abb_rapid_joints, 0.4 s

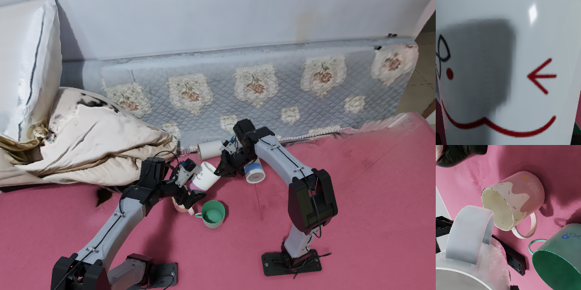R joints 19 100 81 -62 -50 28, 284 -17 209, -15 76 -64, -15 -65 -74, 6. L joints -17 68 42 -24 41 24, 252 55 200, 27 -77 -58, -88 -45 18, 91. Camera -103 -8 952, 57 -3 -82, -9 -100 -3
T_ROB_R: MoveAbsJ [19.1,99.8,80.9,-62.0,-49.7,28.0], vmax, fine, tool0;
T_ROB_R: g_MoveTo 6.4;
T_ROB_L: MoveAbsJ [-17.5,68.4,42.5,-23.8,40.6,24.2], vmax, fine, tool0;
T_ROB_L: g_MoveTo 91.2;

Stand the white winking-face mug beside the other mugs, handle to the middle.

T_ROB_R: g_MoveTo 0.0;
T_ROB_L: MoveAbsJ [-14.0,66.1,44.1,-30.6,42.4,28.0], vmax, fine, tool0;
T_ROB_L: g_MoveTo 91.7;
